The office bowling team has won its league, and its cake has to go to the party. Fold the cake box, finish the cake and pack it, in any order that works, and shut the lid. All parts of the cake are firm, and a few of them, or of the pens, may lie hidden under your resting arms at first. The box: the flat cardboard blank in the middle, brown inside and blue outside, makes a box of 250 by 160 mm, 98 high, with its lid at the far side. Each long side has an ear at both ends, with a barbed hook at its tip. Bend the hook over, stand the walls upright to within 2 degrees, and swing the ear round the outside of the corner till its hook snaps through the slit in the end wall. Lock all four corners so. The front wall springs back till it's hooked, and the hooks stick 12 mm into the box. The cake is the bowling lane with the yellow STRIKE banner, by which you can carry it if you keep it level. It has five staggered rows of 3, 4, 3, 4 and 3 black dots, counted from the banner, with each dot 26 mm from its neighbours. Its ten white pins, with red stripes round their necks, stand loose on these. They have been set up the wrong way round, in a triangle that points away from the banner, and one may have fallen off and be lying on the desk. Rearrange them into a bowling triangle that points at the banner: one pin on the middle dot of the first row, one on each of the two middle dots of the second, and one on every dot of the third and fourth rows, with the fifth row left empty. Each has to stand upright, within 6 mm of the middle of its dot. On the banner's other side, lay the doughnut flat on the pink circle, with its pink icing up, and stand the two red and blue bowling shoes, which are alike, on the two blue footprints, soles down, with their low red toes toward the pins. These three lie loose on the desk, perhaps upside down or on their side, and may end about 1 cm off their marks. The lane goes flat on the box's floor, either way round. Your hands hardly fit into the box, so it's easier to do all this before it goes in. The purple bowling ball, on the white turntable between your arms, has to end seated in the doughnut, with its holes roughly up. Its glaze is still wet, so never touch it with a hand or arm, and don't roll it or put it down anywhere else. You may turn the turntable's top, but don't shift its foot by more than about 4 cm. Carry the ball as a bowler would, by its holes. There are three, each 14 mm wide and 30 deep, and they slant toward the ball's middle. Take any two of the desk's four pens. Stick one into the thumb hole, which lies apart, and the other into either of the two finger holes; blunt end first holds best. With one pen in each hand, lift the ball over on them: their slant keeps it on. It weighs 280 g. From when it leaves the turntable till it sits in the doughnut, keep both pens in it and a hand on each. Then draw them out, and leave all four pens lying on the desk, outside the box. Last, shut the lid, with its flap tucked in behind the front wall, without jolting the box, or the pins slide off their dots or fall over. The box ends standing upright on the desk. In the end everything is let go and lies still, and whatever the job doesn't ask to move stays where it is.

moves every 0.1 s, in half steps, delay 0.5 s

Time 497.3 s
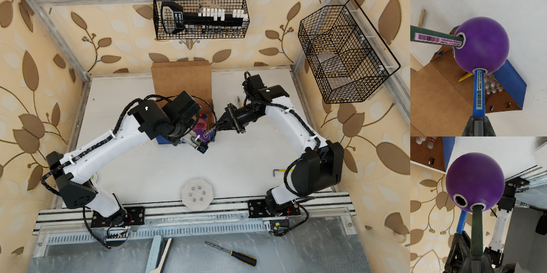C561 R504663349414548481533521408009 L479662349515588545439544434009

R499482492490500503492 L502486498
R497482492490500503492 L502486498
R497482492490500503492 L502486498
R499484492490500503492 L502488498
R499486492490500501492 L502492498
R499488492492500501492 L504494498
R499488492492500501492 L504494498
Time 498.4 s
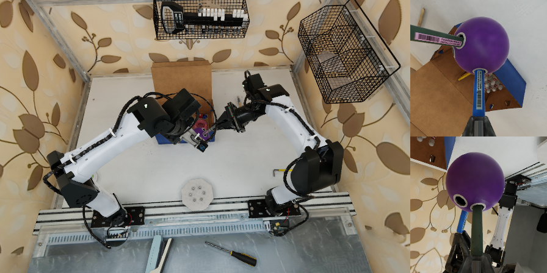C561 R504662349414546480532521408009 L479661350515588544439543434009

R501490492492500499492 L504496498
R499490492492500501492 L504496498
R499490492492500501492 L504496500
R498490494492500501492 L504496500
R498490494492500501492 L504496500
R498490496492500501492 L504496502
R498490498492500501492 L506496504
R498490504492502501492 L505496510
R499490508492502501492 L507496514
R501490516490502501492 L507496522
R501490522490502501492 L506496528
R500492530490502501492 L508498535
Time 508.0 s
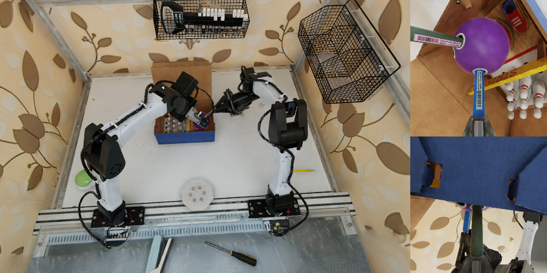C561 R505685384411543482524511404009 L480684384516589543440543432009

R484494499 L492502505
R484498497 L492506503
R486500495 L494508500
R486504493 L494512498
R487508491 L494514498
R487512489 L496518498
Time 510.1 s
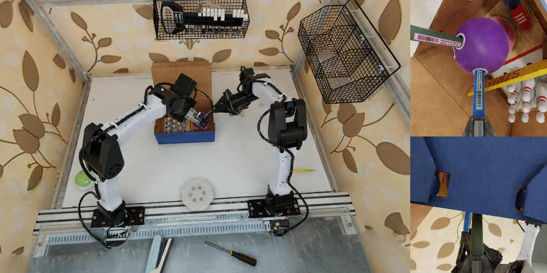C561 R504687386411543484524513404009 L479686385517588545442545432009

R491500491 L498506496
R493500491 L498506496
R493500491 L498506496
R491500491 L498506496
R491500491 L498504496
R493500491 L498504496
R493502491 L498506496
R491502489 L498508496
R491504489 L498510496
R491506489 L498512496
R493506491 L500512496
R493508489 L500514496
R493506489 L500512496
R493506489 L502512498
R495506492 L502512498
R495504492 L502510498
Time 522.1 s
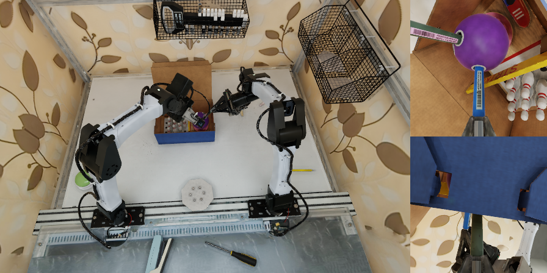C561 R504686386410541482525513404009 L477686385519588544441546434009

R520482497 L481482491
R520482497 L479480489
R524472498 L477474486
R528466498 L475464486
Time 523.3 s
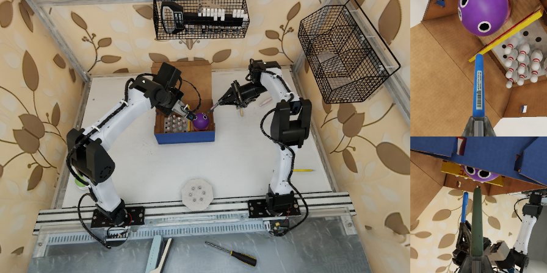C561 R511675387410541484525515404009 L467674386516587547442547433009

R506502496 L507504488494504496491
R506502496 L507504488494504496491
R504502496 L507504488494504496491
R504502496 L507504488494504496491
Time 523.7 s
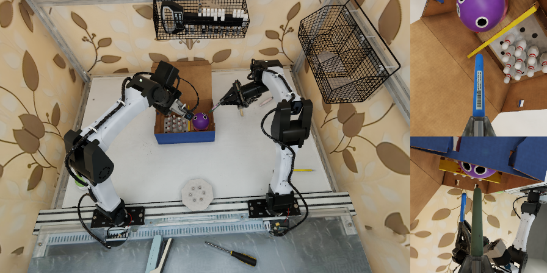C561 R512674386411541483525514404009 L466673385515587546442546433009

R506502496 L507504488494504496491
R506502496 L505504488494504498491
R506502496 L503502492
R504502496 L500502494
R504502496
R504502498
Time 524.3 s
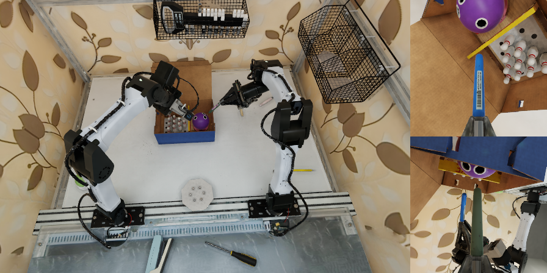C561 R512674386411541482525514404009 L466673385516587546442546433009

R504502498
R520498471 L490496471
R534496446 L480494445
R536494440 L478496436
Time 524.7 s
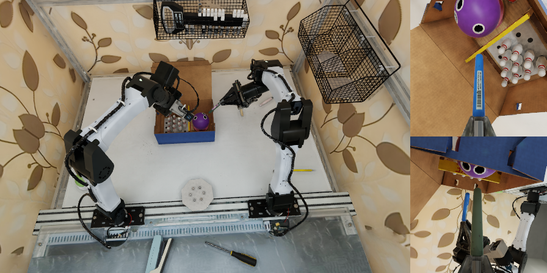C561 R512674386411541482525514404009 L467673384517588544441545433009

R539474428 L477498430
R539464422510500499492 L479506426
R535470426508498499492 L480518435
R541478425508498495492 L478516432494496500491
R545486423507498490492 L475518428494494500491
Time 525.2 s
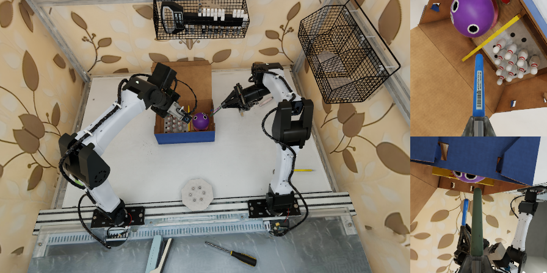C561 R515677383411541481525510404009 L464672380517588544441545433009

R541492429505498490492 L476524434492494499491
R545498433509498479492 L479532430485492491491
R550506437514496469492 L479544428479488483491
R544510447512496471492 L484550439477490484491
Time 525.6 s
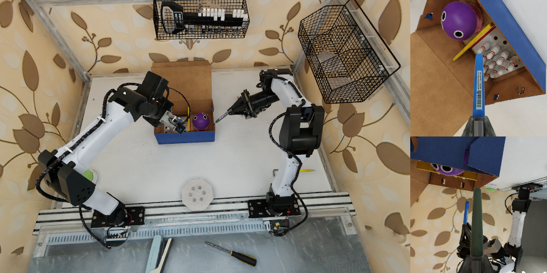C561 R520674374410541483524512404009 L461668369519587545441547434009

R545518461514498463492 L491556449474486476491
R544528469515498457492 L499560462470484470491
R548536473517498451492 L499572460462482463491
R551536481520500447492 L503570460463484457491
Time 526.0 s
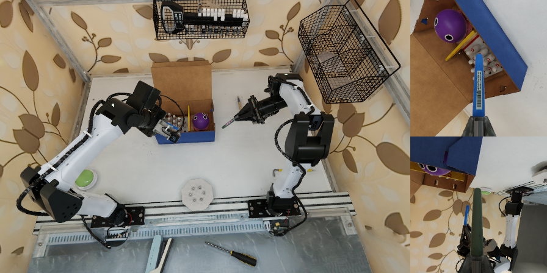C561 R526673365413546484525514404009 L457668359522587544443548433009

R553538485522502445492 L509564460465484454491
R555540488522502443492 L513562459465486452491
R555542490522502443492 L515558459465486452491
R555540492522502443492 L515558461465486452491
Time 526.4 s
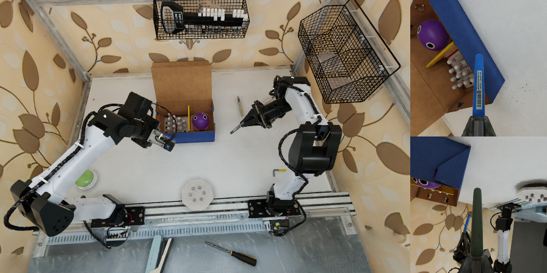C561 R532675360422561487529516406009 L453675350529589535453545424009

R555540494522504443492 L515556459465486452491
R556538496524504441492 L515556457465488450491
R558534498526504442492 L513554457465488450491
R560532500526504442492 L513554457465488450491
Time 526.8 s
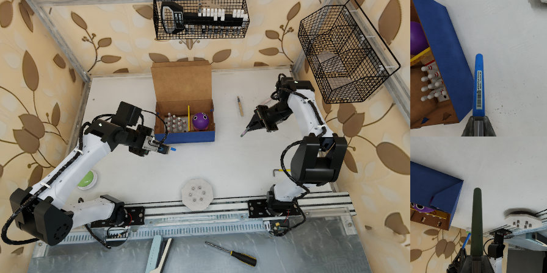C561 R539680358439579494533518407009 L451684344543587524469539413009

R554526504523506449492 L513542459469490456491
R548522507521506457492 L515534461473494460491
R544518509520506463492 L514528465474496466491
R540516507520506465492 L512530463472496468491
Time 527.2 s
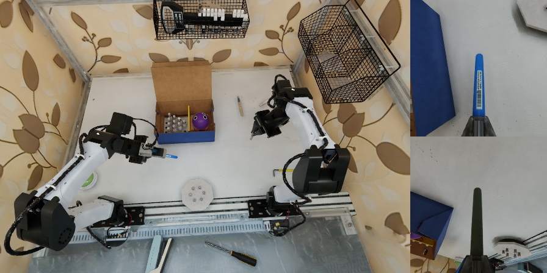C561 R545686356461592501539517409009 L449693338558580516485529406009

R538512504520504467492 L511536461470494470491
R536510506520504467492 L509538458470494470491
R538510508520504467492 L507536458470494470491
R538510506520506467492 L507534458470494470491
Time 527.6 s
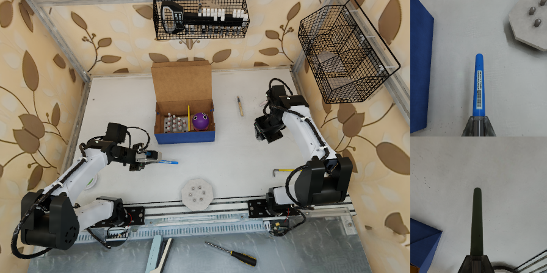C561 R551690354481598507543515411009 L449699333571570511496519402009

R546514505523506459492 L509552458472496472491
R552518505527506452492 L511570459476498474491
R558520506530506446492 L510556477489500481491
R564518508534506444492 L508528499505502486491
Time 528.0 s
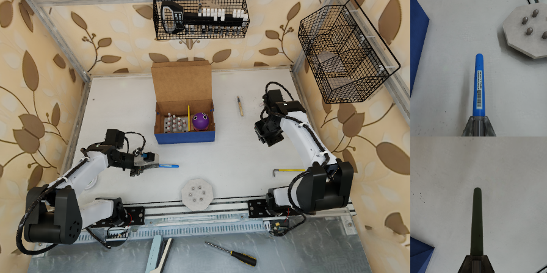C561 R554693354494599512545514412010 L449704330578562508502509400009

R565514512536508442491 L509504509513502489491
R567510514538508442491 L510502499505502490491
R565508516538508440491 L509504489497502490491
R565506516540508441491 L509504481491502491491
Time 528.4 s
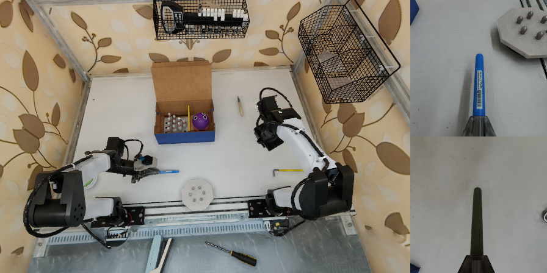C561 R558697352510598518549511413010 L448712326583556503507496400009

R561506514538506442491 L510506477489502491491
R559506510538504444491 L508506476489502491491
R558508508536502444491 L508506476489502491491
R556512506534502444491 L508506476489502491491
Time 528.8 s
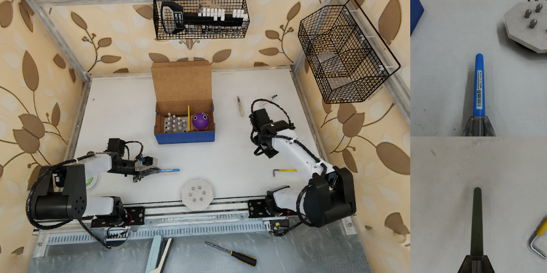C561 R565703350533591526552505415010 L448714329584554508507504400009

R543518511529502456491 L508506476489502491491
R531516514526502468491 L508506476489502491491
R521510517524500478491 L508506476489502491491
R515504517521500483491 L505506478490500493491
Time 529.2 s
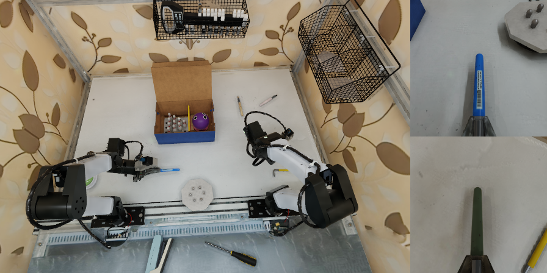C561 R572709349553577535555500416010 L448713329584554508507505400009

R513502513519500485492 L505506478488500493491
R511498509515502487492 L505508478488500495491
R513486509517502485492 L505506480490500495491
R515478511519504485492 L505506480490500495491
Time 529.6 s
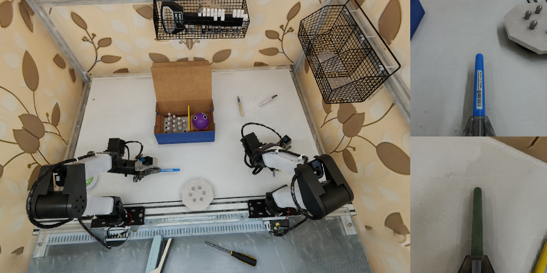C561 R577716348565566539555495417010 L449713329585553507506504400009

R517472511521506485492 L505506480490500495491
R521470511521506483492 L505506480490500495491
R522472507521506483492 L505506480490500495491
R520474503517506485492 L505506480490500495491
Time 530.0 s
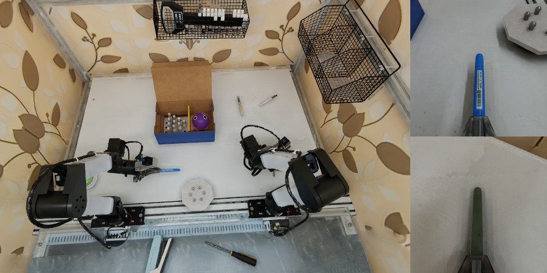C561 R577718349566563542556496417010 L449713329585553507506504400009

R520478499513506485492 L505506480490500495491
R518480499511506487492 L505506482490500495491
R518480499511506487492 L503502488494500496491
R518482499511506487492 L502502494
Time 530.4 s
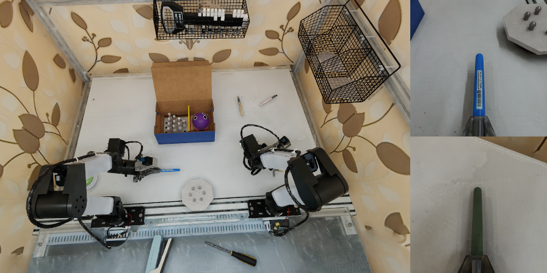C561 R577717351567560544555500417010 L449713329585553507506504400009

R518482499511504487492 L502502496
R516482499511504487492 L502502496
R516482499511504489492 L500502496
R516482497511506489492 L500504496
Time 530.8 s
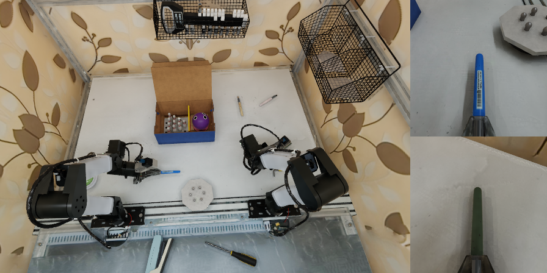C561 R578717351568558545555501417010 L449714327585552506506501400009

R518482497511506489492 L500504496
R516482497511504489492 L500504494
R518482497511506487492 L500502496
R516482497511504487492 L500502496
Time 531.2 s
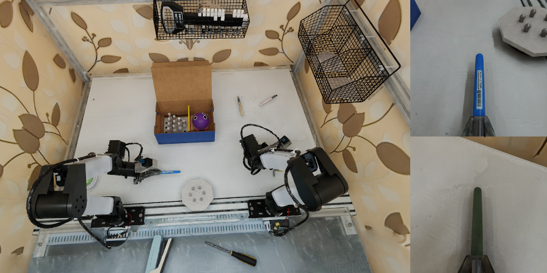C561 R577717352568558545555501417009 L449714327586551506506501400009

R518482497511506489492 L500502496
R518492497509506489492 L500512496
R518500497509506489492 L500520496
R516506497509504489492 L500524496
R516506495511504489492 L500522500
R514500499513504489492 L500518504
R514500501513504489492 L500518504
R514502499511504491492 L500518502
R514502497509504491492 L500516502
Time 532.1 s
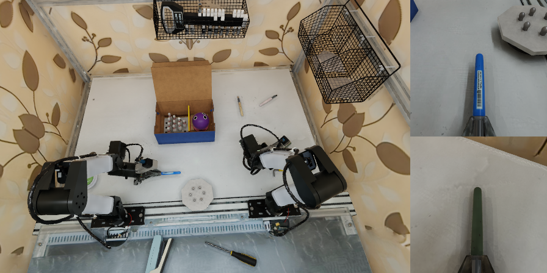C561 R578718352568558545555500417009 L449716326586551505506499400009

R513502493507504492492 L500510502
R511502491504502494492 L500506502
R511502489 L500506502
R511502489 L500506500
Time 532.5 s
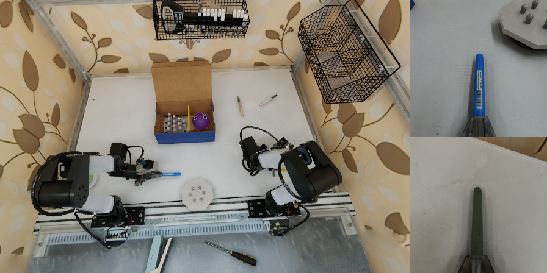C561 R578720352569556546555501416009 L449719326586551505506499400009

R511502489 L500506498
R511502489 L500506498
R511502489 L498506498
R509502489 L498504498
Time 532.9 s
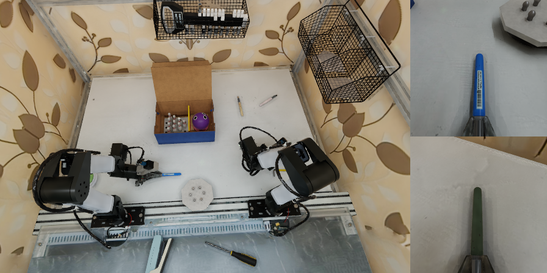C561 R578720353571553547554502416009 L450720326586550505506500400009

R509502489 L498504498
R509502489 L500504496
R511502489 L500504496
R511502489 L498504496
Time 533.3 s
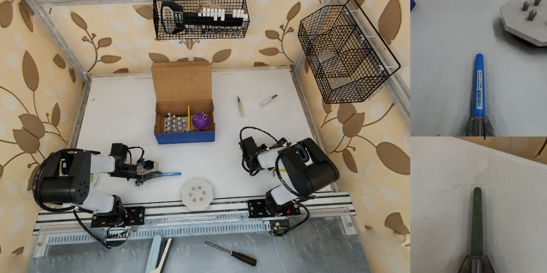C561 R578720353571553547554502416009 L450720327586550506506501400009

R509502489 L498504498
R509502489500502496522 L498506498498500502521
R509502489500502496522 L500506496496500502521
R511502489500502496517 L500504496498500502517
R509502489 L498504498
R509502489 L498504498
R509502489 L498504498
R511502489 L500504498
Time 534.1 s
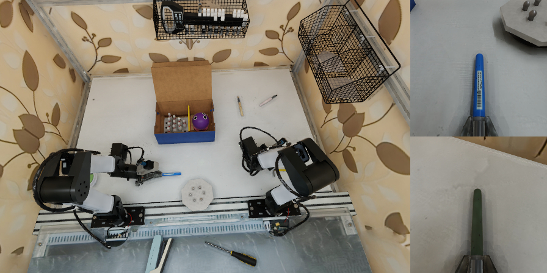C561 R578720353571553547554502416022 L450720327586550506506501400020

R511502489 L500504498
R509502489 L498504498
R509502489 L498504498
R509502489 L498504498
R509502489 L500504498
R509502489 L500504498
R509502489 L498504498
R511502489 L498504498
R509502489 L498504498
R509502489 L500504498
R509502489 L500504498
R511502489 L498504498
R509474489 L498478500
R509448489502500498500 L498452500
R502426496508486499500 L504426530506500506500
R497414508514472497500 L510414563513498513500
R497432508511464493500 L511426579513494515505
R500456502503464488500 L509444579511490519505
R496468506503464488500 L505460578511488523500
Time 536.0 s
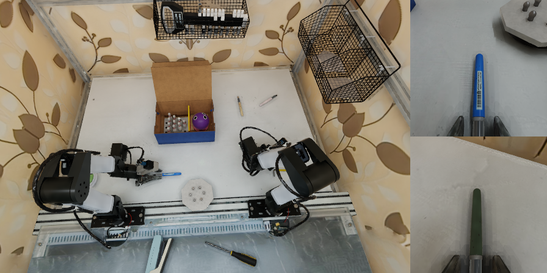C561 R579719352571553546554501416030 L450719326586550506506501400029

R495478508503474490500 L500476560507490520500
R495474512507474492500 L500470568513490521500
R493470514510472495500 L499468576515488521500
R493466514512470495500 L504458588519488521500
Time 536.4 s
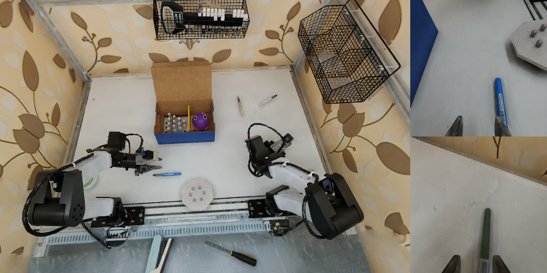C561 R577707353562551560565510424030 L452705335586550510506510401032

R493468512514476497500 L501470572517490519500
R491468515512474497500 L499468574517488519505
R489470515512472497500 L501466580519488519505
R489464515514468499500 L504452596525488522500
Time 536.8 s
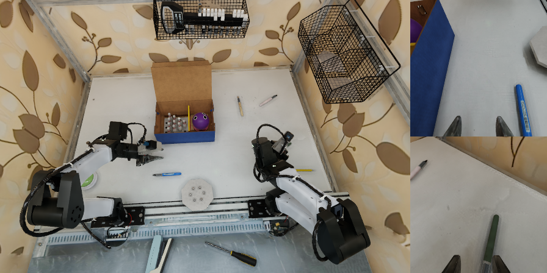C561 R577704354554549568576507435030 L453699343583555515508515401034

R489470513514474499500 L501462578521490517500
R485470515514472497500 L499462576521488517500
R481476515510468497500 L499462580521488519500
R483468515514466497500 L504450594525486522500
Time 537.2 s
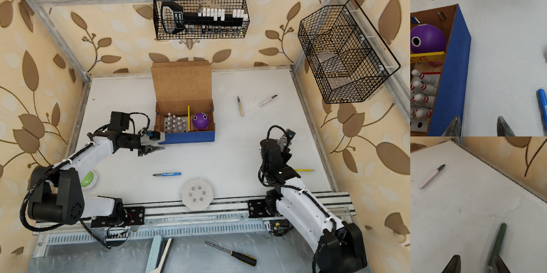C561 R576699355544547577584509446030 L455694352579558520509521403037

R485470513514474499500 L501458578521488517500
R479468515514470499500 L499458576521488517505
R477466519516466499500 L499458580521486519505
R479456521520464499500 L504448594525486522500
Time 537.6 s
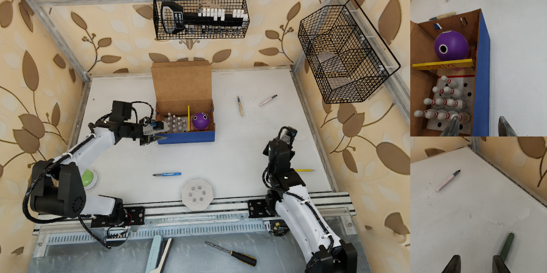C561 R575695356534543584590511458030 L456689361575560526510529405038

R481456519520472497500 L501456576523488518500
R472448522524468498500 L497456576523488518500
R472440526528466498500 L497454580523486518500
R476434528530464498500 L502442596527486520500
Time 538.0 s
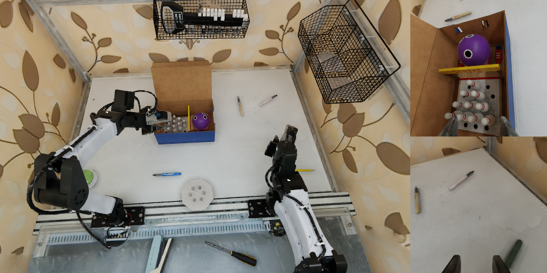C561 R574694358523543588595512470030 L458683371571562533510537408042

R480438525528472498500 L501450576525490518500
R474436528530468496500 L499452574525488518506
R472430530534464496500 L499452576525488520506
R474428534534462494500 L502442592527488522500
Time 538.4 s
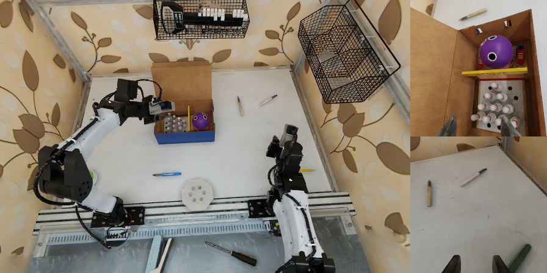C561 R572694358511543590598513482030 L460677381567563539510544411043

R480432529532472494500 L499448576525490518500
R472430530535468492500 L499448572525490516500
R472428534539466493500 L503448572525490518500
R473432538537464492500 L512436587529490518500
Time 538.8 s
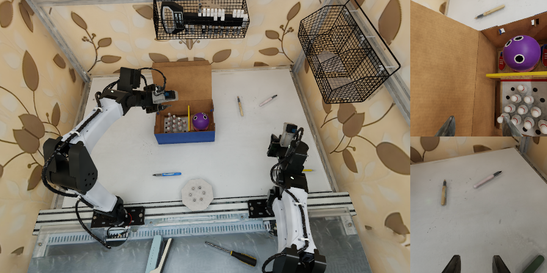C561 R570693360498541591599515496030 L461671390562563546510552415047

R473434538537462492500 L514430593531492518505
R469428538541460493500 L512430591531490518505
R469426538543460491500 L510432589529490518500
R465430540545456491500 L511460579527492516500
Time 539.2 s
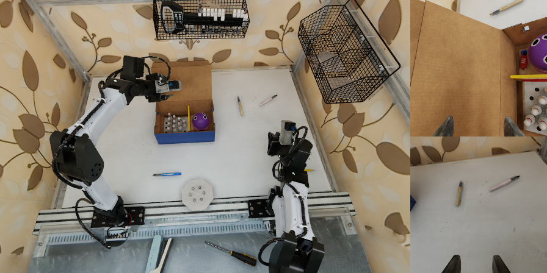C561 R566692363484538591598518510030 L463665400558563551508558419048

R461432544545450491500 L511486569525494516500
R459434543547446491500 L488502553519486517500
R457432543549444491500 L469494552519478517500
R470434528545458491500 L467472544521478513500
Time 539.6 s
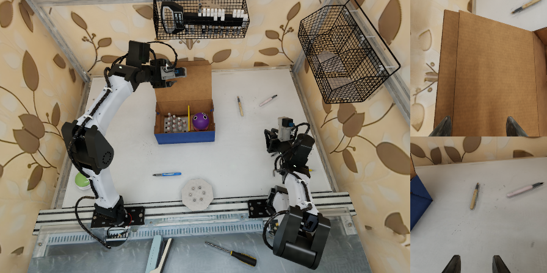C561 R563693367467535588594520527030 L467657412555560558505567426053

R470440522541462493500 L472468536519482509500
R471448518537464492500 L482468531518486507500
R471460520532464494500 L486466529518488505500
R475466512526472494500 L488466527518490505500
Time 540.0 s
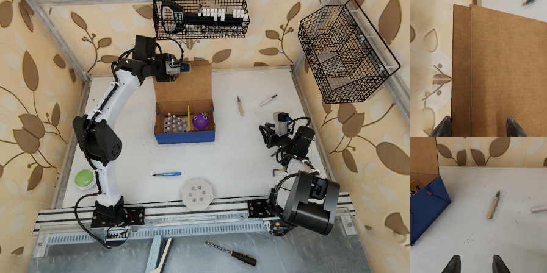C561 R557692373447528580585521549030 L469658419551560561501571429053

R476470506526476496500 L488466527518490505500
R480472507524478496500 L488466527516490503500
R479478511522478495500 L490466527516490503500
R481478513520478495500 L490466527516492503500
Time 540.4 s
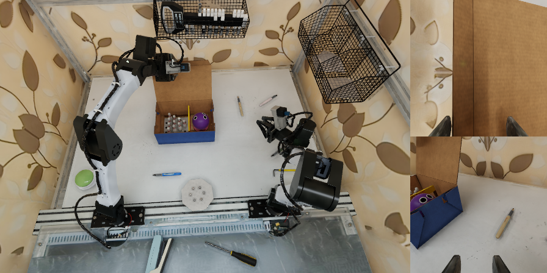C561 R554689378434520572575514565030 L467659421547561564502572430053

R479478511522478495500 L490468525516492503500
R482480507520480495500 L490470525516492503500
R486484501516486497500 L490472523516492503500
R490482499514490497500 L490472523516492503500
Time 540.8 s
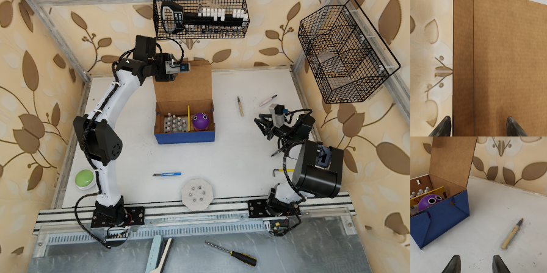C561 R551688380426516566567511573030 L467659421546561564502572430053

R492482497512494497500 L490472523514492503500
R494482500512494497500 L490472523514492503500
R494484500510496497500 L490472523516492505500
R494484500510496499500 L490472523516492505500
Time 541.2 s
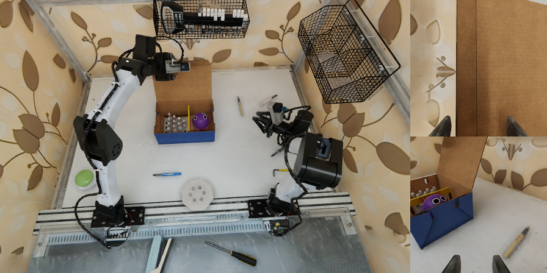C561 R549688382421514560561508579030 L467658421547561564502572431053

R494486500508496499500 L490472523516492503500
R494486500508496499500 L490472525514490503500
R494486500508496499500 L490472525514490503500
R494486500508496499500 L490472525514490503500
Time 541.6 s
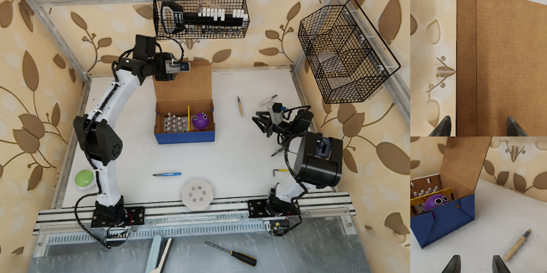C561 R549688382420513558560506580030 L467658421547561564502572431053

R494486500508498499500 L490472525514490503500
R496486500508498499500 L490470523514490503500
R496486500508498499500 L491474521514492503500
R498488500508498499500 L493480516510494501500
R498488500508498499500 L495482514510496501500
R498488500508498499500 L497482514510496501500
R498488500508498499500 L497482514510496501500
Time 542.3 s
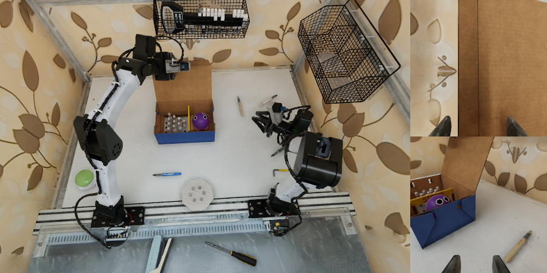C561 R549687382419513558559506581030 L467657422545560566502573432053

R498488500508498499500 L497482514510496501500
R498490500506500498500 L497482512510498501500
R498492500 L497482512510498499500
R498494500 L499482512510498499500
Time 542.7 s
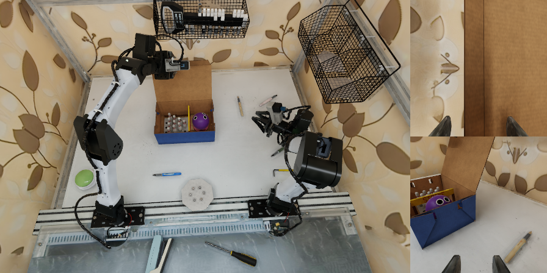C561 R548687382419513558559505581030 L466657423544560567502574433053

R498496500 L499482512510498499500
R498496500 L499484510508498501500
R498496500 L499484510508498501500
L499484510508498501500
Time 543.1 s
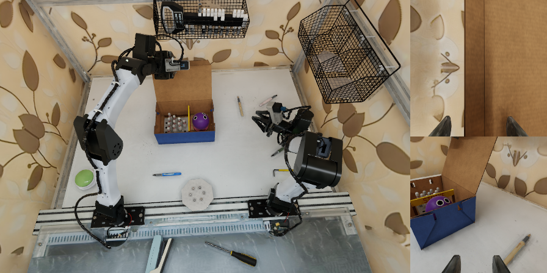C561 R548686382419512557558503581030 L466657423543560567502574433053

L499484510508498501500
L497484510508498501500
L497484510508498501500
L497484510508498501500
